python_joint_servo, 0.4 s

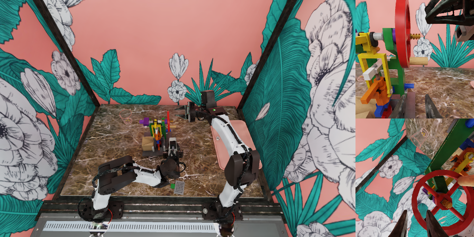R joints 15 100 95 -33 -52 102, 410 -63 305, 27 89 -37, -74 -5 -67, 25. L joints -69 116 56 72 -73 10, 305 -40 191, 100 8 5, 8 -100 1, 28. Camera -122 -60 910, 63 -1 -78, 1 -100 2
right.servo_j([0.258, 1.751, 1.661, -0.572, -0.910, 1.782])
right.gripper.move(0.025)
left.servo_j([-1.210, 2.031, 0.973, 1.249, -1.280, 0.176])
left.gripper.move(0.028)

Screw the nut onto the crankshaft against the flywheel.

right.servo_j([0.259, 1.717, 1.645, -0.561, -0.923, 1.788])
right.gripper.move(0.026)
left.gripper.move(0.027)
